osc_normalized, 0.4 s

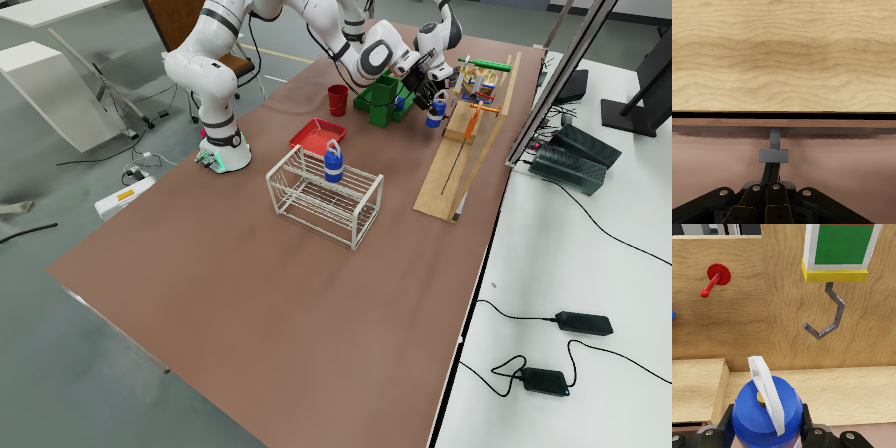R 659 -80 179, 78 0 -62, 1 -100 1, 56. L 648 135 32, 40 3 -92, 7 -100 0, 0. Camera 814 -1087 757, -30 51 -80, 87 50 -1

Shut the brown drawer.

[0.109, -0.026, 0.009, -0.002, -0.006, -0.005, 0.63, 0.077, 0.002, 0.001, 0.000, 0.000, 0.000, 1.00]
